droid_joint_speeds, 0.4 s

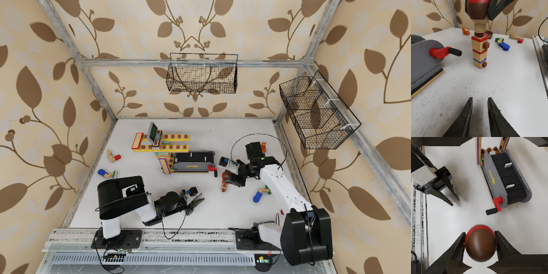R joints 8 71 49 -48 -36 -61, 239 -172 143, 18 62 -76, 97 -26 2, 50. L joints -65 112 20 71 -2 0, 176 -49 44, 43 -83 -36, -89 -46 -1, 28. Camera -112 -76 867, 63 1 -78, 1 -100 0

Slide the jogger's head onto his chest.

[-0.01, 0.02, -0.05, 0.01, 0.03, -0.01, 0.73, 0.00, 0.00, 0.00, 0.00, 0.00, 0.00, 0.70]
